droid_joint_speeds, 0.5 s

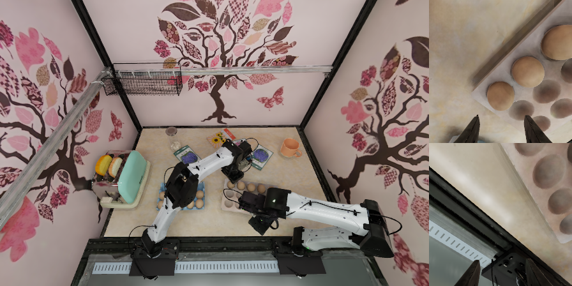R joints 68 70 53 -73 0 24, 68 -138 123, 0 0 -100, 70 -72 0, 49. L joints -49 129 117 -73 2 6, 293 -43 92, 2 -7 -100, -82 -57 2, 49. Camera -131 43 888, 64 0 -77, -1 -100 -1

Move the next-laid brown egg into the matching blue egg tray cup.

[0.00, -0.01, 0.00, 0.00, 0.00, 0.00, 0.48, 0.00, 0.00, 0.00, 0.00, 0.00, 0.01, 0.48]
